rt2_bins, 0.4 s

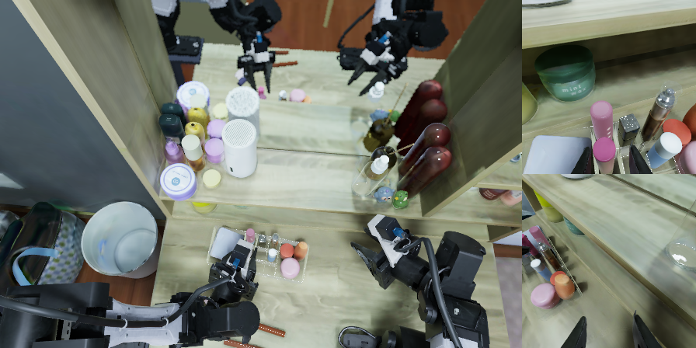R 210 -225 152, 59 63 -51, 73 -68 0, 37. L 185 10 78, 89 -28 -35, -31 -95 -1, 29. Camera 16 -23 896, 40 2 -92, 8 -100 1

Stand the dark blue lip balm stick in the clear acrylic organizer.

0 128 128 128 128 128 128 153 128 125 159 116 121 124 172
